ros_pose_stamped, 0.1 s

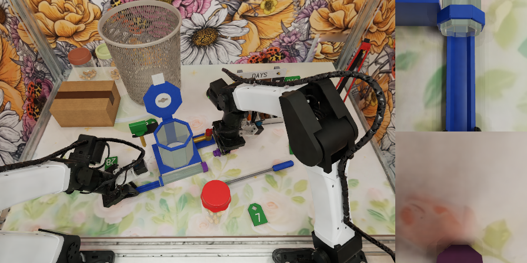R 331 -83 21, -5 13 -99, -94 -35 0, 17. L 198 186 15, 18 -50 -85, -94 -33 0, 20. Camera -123 -23 721, 60 3 -80, 0 -100 -3
right_pose: {position: {x: 0.3306, y: -0.0825, z: 0.0211}, orientation: {x: -0.819, y: 0.569, z: 0.059, w: 0.040}}
right_gripper: {position: 0.0175}
left_pose: {position: {x: 0.1978, y: 0.1861, z: 0.0151}, orientation: {x: 0.784, y: -0.555, z: 0.227, w: 0.158}}
left_gripper: {position: 0.0202}

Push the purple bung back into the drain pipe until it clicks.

right_pose: {position: {x: 0.3064, y: -0.0925, z: 0.0250}, orientation: {x: -0.817, y: 0.570, z: 0.069, w: 0.059}}
right_gripper: {position: 0.0102}
left_pose: {position: {x: 0.1978, y: 0.1861, z: 0.0150}, orientation: {x: 0.784, y: -0.556, z: 0.226, w: 0.158}}
left_gripper: {position: 0.0174}
